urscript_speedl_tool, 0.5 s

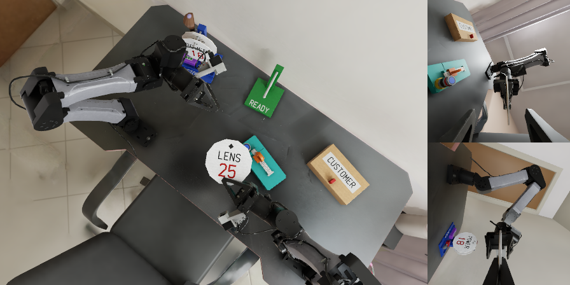R 35 762 36, -82 -8 57, -11 -95 -29, 2. L 2 714 241, 76 16 -63, -11 -92 -37, 59. Camera 952, 0 98 19, 100 0 0

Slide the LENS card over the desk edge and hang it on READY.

speedl(in_tool([-0.145, -0.042, -0.059, -0.04, 0.13, -0.08]), a=5) # right
rq_move(255) # right
speedl(in_tool([0.008, 0.016, 0.105, -0.01, 0.04, 0.02]), a=5) # left
rq_move(88) # left
